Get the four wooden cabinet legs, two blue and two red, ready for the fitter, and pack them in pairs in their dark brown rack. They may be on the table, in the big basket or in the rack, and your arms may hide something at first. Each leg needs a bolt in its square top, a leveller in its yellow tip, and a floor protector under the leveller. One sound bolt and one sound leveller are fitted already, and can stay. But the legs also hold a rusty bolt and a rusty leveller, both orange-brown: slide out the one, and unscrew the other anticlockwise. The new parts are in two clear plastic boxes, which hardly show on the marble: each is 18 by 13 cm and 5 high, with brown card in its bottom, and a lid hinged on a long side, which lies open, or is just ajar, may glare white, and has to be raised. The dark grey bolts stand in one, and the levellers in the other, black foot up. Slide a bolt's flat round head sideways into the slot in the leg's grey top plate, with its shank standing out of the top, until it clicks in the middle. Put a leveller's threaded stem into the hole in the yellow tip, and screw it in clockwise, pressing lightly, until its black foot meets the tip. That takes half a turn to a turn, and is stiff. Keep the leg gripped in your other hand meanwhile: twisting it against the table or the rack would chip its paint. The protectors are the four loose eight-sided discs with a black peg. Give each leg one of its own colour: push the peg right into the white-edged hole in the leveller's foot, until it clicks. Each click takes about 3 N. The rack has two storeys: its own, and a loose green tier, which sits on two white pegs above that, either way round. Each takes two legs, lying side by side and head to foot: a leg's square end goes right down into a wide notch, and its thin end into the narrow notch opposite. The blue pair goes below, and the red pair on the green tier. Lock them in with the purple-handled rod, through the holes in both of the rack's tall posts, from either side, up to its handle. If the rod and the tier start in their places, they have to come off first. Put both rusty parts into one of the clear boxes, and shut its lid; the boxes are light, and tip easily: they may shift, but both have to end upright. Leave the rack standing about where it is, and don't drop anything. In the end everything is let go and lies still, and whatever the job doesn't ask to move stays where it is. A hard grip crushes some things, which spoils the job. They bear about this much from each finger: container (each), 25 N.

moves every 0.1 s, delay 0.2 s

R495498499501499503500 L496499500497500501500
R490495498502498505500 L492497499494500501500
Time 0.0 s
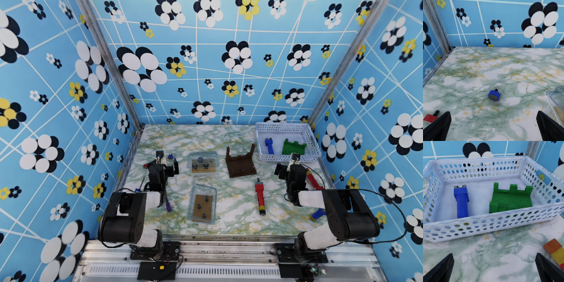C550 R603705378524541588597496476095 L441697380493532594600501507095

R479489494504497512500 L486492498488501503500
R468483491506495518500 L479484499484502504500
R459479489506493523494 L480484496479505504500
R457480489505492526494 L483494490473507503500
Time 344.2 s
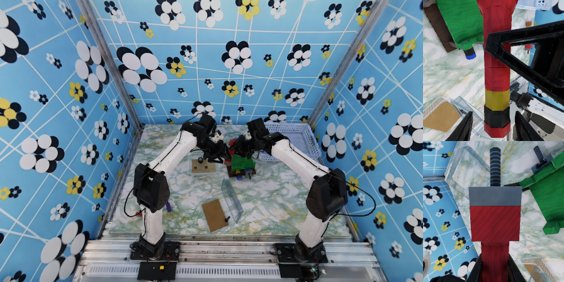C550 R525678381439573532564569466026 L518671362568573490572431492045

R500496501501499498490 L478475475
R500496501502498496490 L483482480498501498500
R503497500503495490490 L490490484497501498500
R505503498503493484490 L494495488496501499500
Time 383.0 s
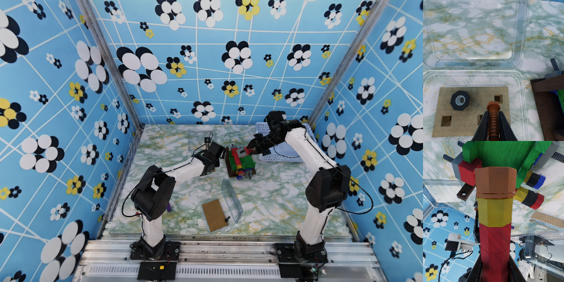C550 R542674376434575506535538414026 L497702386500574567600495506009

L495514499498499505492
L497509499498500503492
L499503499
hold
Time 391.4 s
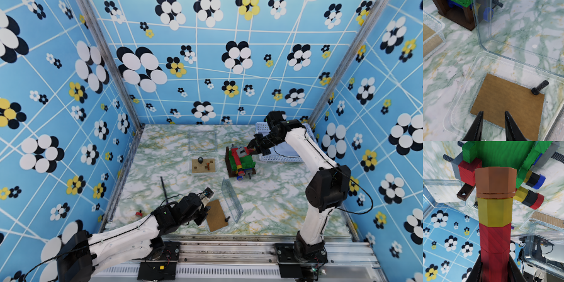C550 R542675376434575506535538414026 L499706320557569544562498422022

L532494486505517492500
L534496485505517492500
L528494487504514492500
L526491491504512491500
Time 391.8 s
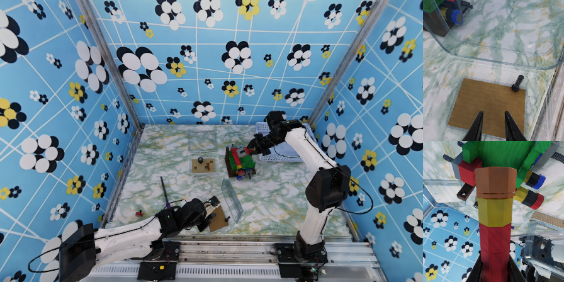C550 R542675376434575506535538414026 L506710315564569535548499413022

L526486494504510490500
L524489494503509491500
L522490494503509492500
L521489495503508492500
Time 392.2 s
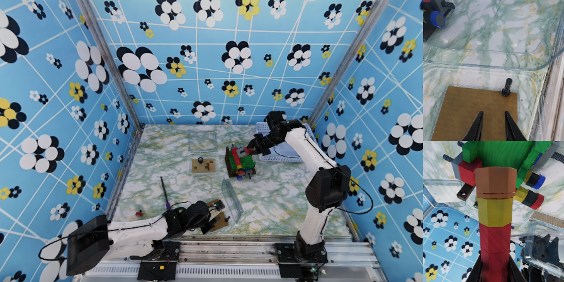C550 R542675376434575506535538414026 L510711313567567532544500410022

L518489495503507493500
L518489494502507493500
L518489495502507493500
L516489496502506493500
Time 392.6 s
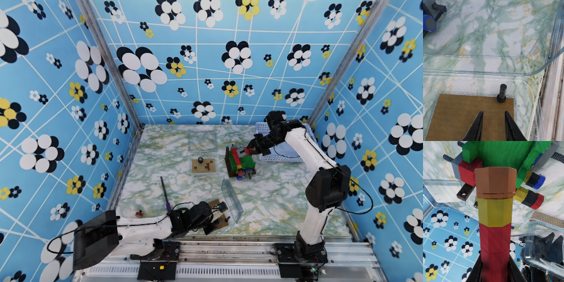C550 R542675376434575506535538414026 L513712313569566531541500409022

L514487496502506493500
L513485496502506493500
L512486496502505494500
L511487496502505494500
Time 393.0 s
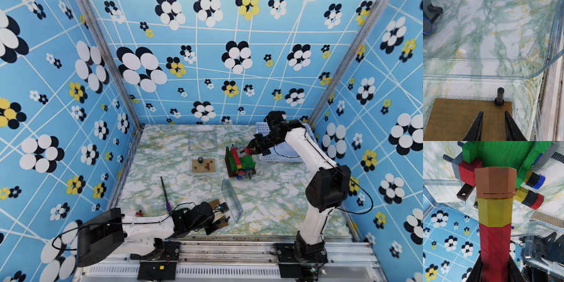C550 R542675376434575506535538414026 L514712313570565530539500408022

L510487496501505494500
L509488497501504495500
L506491498501503496500
L505492499501501497500
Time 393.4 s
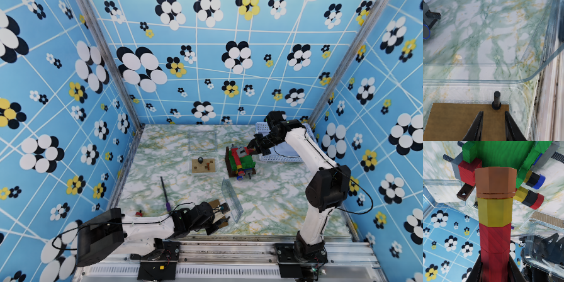C550 R542675376434575506535538414026 L516711312572563528537499407022

L504493500
L502495501
L501496502
L501497502
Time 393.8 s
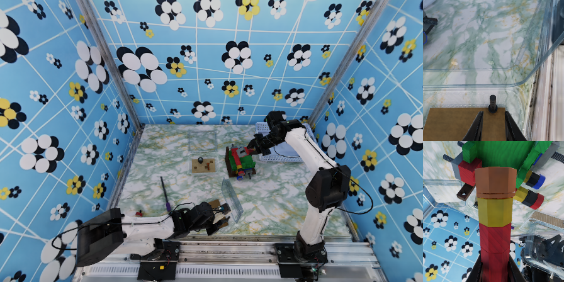C550 R542675376434575506535538414026 L517710311574562527535499406022

L501498502
hold
hold
L499502501
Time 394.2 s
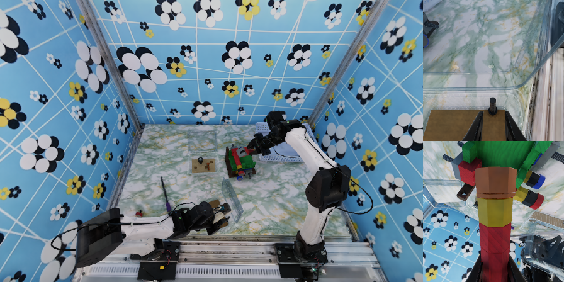C550 R542675376434575506535538414026 L517709312575561528535499406022

L499502500
L499502500
L499502500
L499502501
L499502500
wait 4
L500504500
L502506501
L505512502
L506514503
L506511503
L505509502
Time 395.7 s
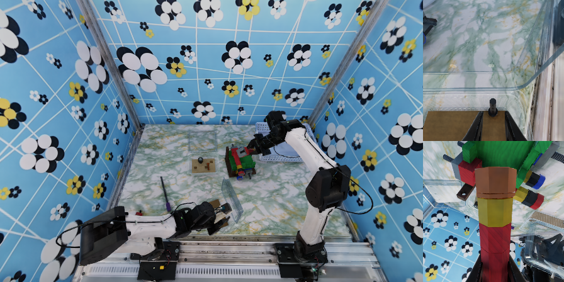C550 R542675376434575506535538414026 L518712312573562527535499406022

L504507502
L503509501
L501508500
L500509500
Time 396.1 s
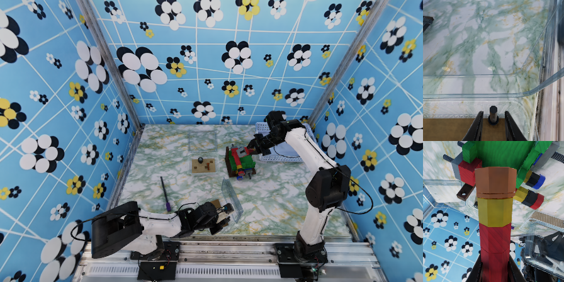C550 R542675376434575506535538414026 L521714313574561527535499406022

L500509500
L499510499
L498509499
L498507499
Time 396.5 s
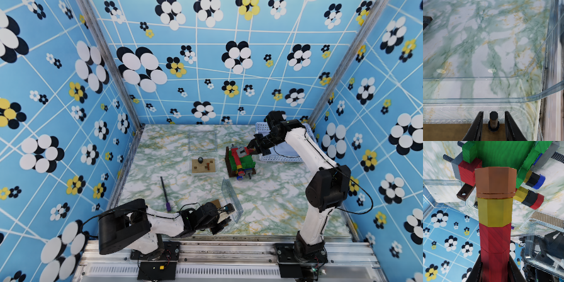C550 R542675376434575506535538414026 L522716314574561528535499406022

L498506499
L497506498
L496506498
L496505498
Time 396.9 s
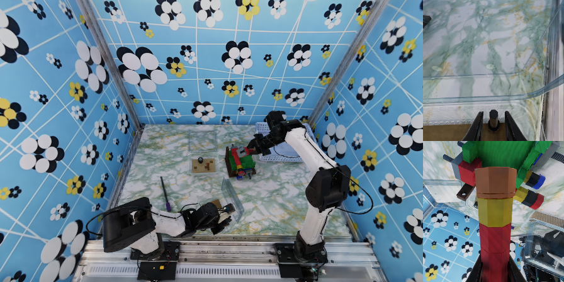C550 R542675376434575506535538414026 L522717314575560528535499406022

L496506498
L496506498
L497504498500500501478
L498502499500500501478
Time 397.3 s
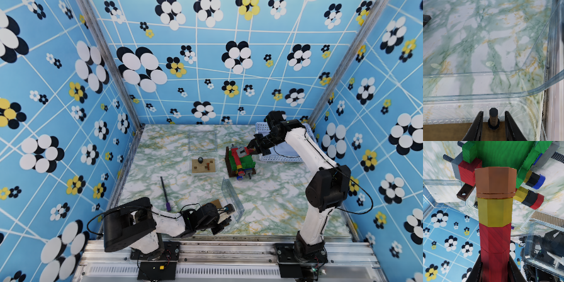C550 R542675376434575506535538414026 L522717314575561528535499407022

L500500500500500500492
L500500500500500500492
L500500500500500500492
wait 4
L500500500500500500514
L500500500500501500509
L500500500500500500507
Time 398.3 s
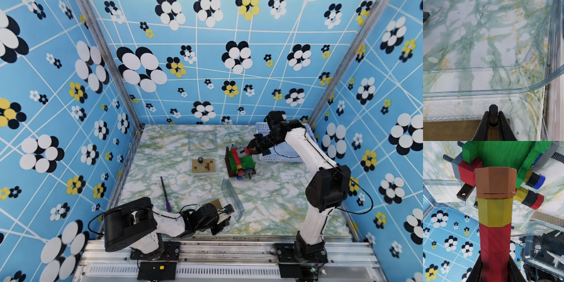C550 R542675376434575506535538414026 L521718314574561528535499407010

hold
hold
hold
hold
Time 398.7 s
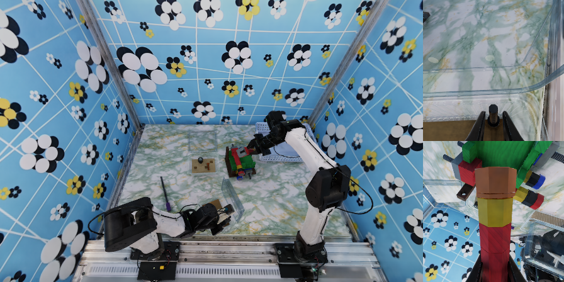C550 R542675376434575506535538414026 L521718314574561528535499407017

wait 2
L501500500
L502499501
L503499501
L503499501
L503499501
L503498501
L503497501
L503497501
L503497501501500499483
L503497501501500500483
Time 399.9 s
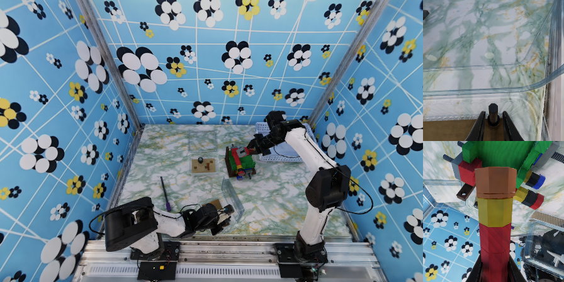C550 R542675376434575506535538414026 L521718313574561527535499407017

L502498501500500500492
L502498502500500500492
L500500501500500500492
hold
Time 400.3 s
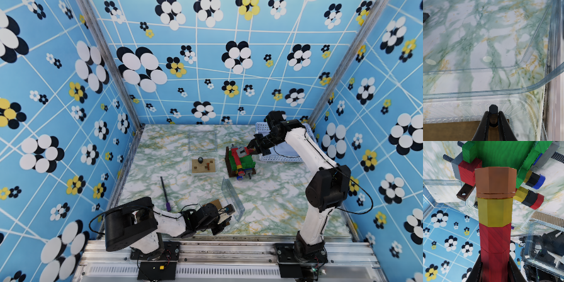C550 R542675376434575506535538414026 L522717314575561528535499406008

L499502500
L499502500
hold
hold
hold
